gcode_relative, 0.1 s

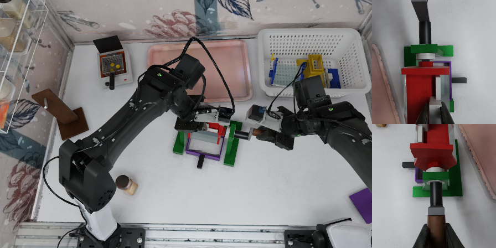R 281 -139 162, 14 60 -79, 97 -23 0, 21. L 302 23 174, -6 -41 -91, -97 23 -4, 13. Camera -11 7 905, 40 8 -91, 2 -100 -8

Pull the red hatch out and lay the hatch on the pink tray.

T1 G91 G1 X0.0 Y0.0 Z0.0 A0.0 B0.0 C0.0 S0.0
T2 G91 G1 X-6.0 Y1.5 Z-0.2 A0.0 B0.0 C0.0 S0.0
